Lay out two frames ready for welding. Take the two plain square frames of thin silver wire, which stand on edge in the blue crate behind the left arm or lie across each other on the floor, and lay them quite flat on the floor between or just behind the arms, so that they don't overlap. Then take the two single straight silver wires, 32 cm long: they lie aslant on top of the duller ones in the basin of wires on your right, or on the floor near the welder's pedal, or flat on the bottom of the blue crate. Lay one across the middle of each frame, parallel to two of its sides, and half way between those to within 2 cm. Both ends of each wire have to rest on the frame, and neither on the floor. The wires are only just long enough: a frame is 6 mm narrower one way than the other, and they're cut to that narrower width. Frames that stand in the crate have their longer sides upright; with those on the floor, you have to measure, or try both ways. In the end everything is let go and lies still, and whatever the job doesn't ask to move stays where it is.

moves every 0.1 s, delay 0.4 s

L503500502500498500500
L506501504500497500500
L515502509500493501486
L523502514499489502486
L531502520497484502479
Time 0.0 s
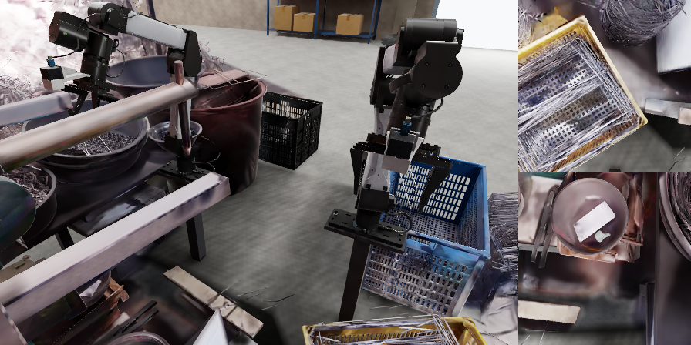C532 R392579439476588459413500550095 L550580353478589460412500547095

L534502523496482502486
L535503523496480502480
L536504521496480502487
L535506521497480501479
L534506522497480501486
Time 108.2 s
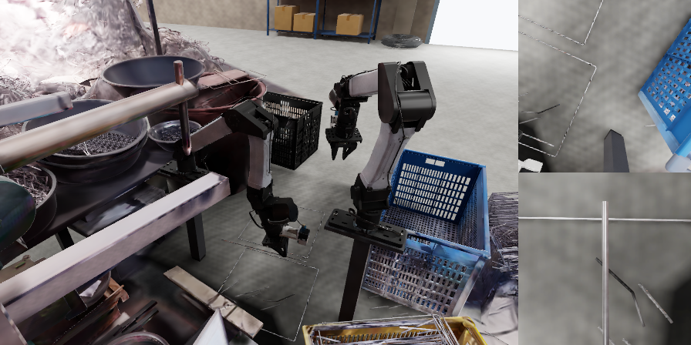C532 R521707448534593486462499407003 L565631482499598519600501503031

R497501502
R497501501
R498500501
hold
hold
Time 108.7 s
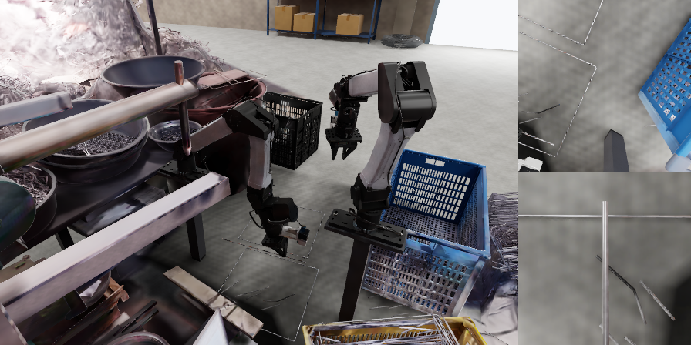C532 R521707449533593485461499408003 L565631482499598519600501503031

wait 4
R501503499
R502508499500501500498
R504519498
R507527496
R511533494
R513534493
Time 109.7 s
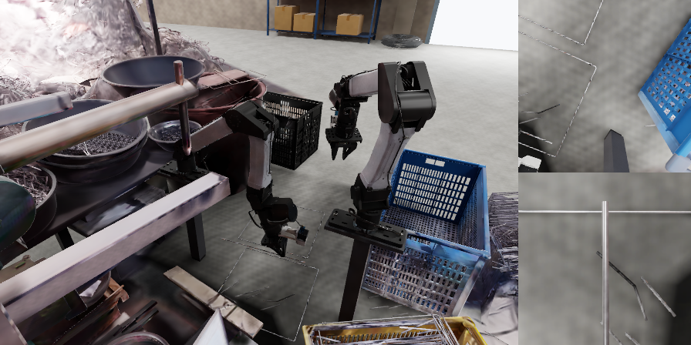C532 R519709449532594486461500408003 L565631482499598519600501503031

R514534493499500498498
R514534493
R514534493
R513535494
R511535495500500499498
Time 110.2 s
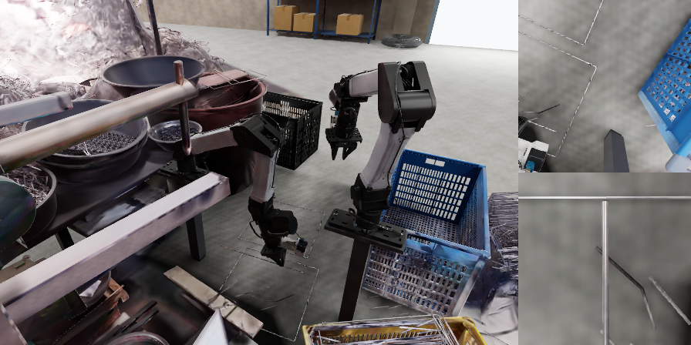C532 R520723449530595487461500408003 L565631482499598519600501503031

R510531495
R509523496
R507519497
R505517498
R504516499
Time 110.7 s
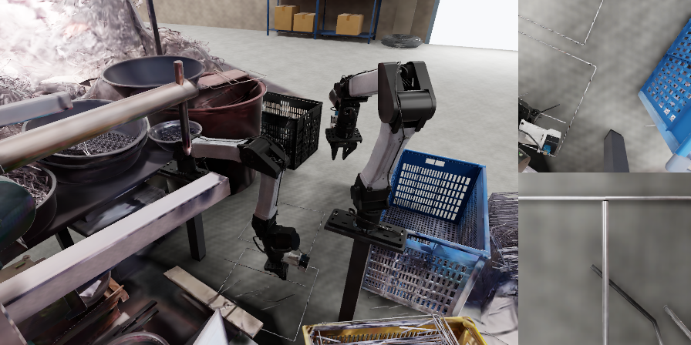C532 R523739447530594487461500408003 L565631482499598519600501503031

R502513500
R502511500
R502509500
R503509500
R502509500
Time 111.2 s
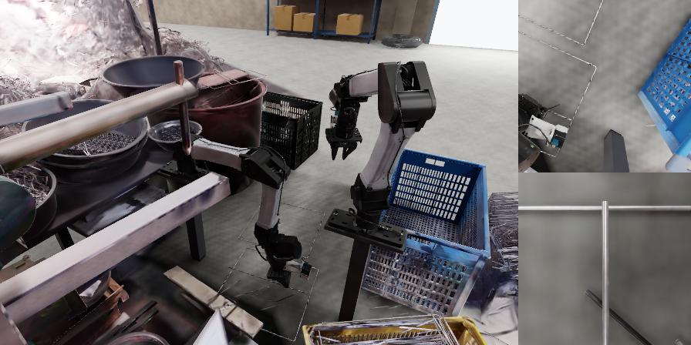C532 R524745446531594487461500408003 L565631482499598519600501503031

R502509500
R502507500
R502505500
R502503500
R501502500
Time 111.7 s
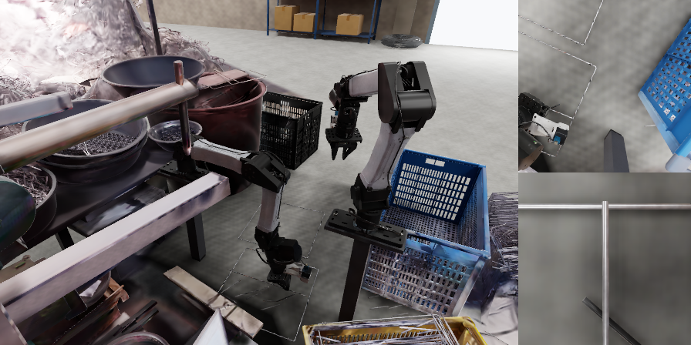C532 R525748446531594486461500408003 L565631482499598519600501503031

R501502501
R501502501
hold
hold
hold
hold
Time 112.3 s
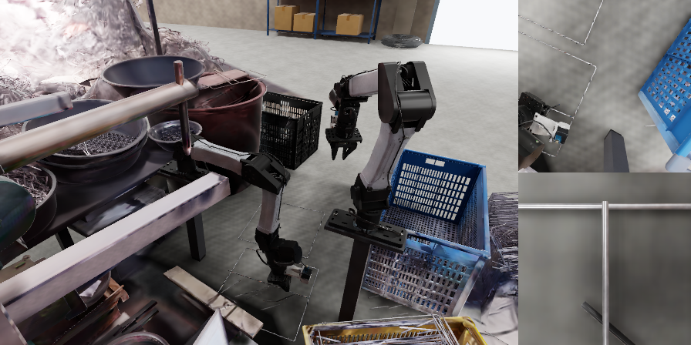C532 R525749446531594487461500408003 L565631482499598519600501503031

R500502500
R500503500
R500506500
R500507500
R501507500
R500506500
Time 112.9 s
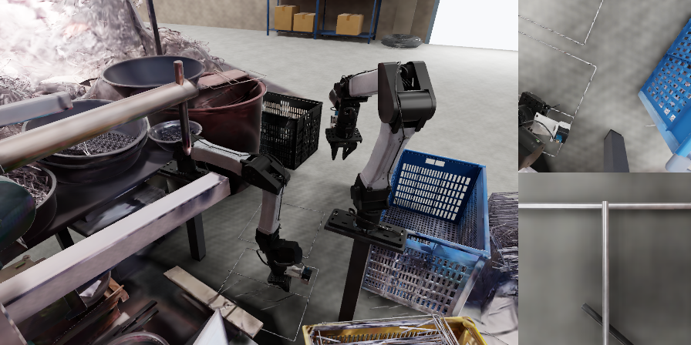C532 R525749446530594487461500408003 L565631482499598519600501503031

R501505499
R501503499
hold
hold
hold
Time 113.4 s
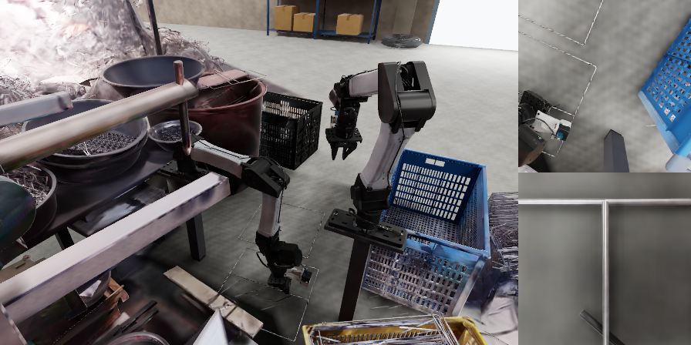C532 R525752446530594487461500408003 L565631482499598519600501503031

R500499500500501500533
R500499499500501500533
R500499500500500500523
hold
hold
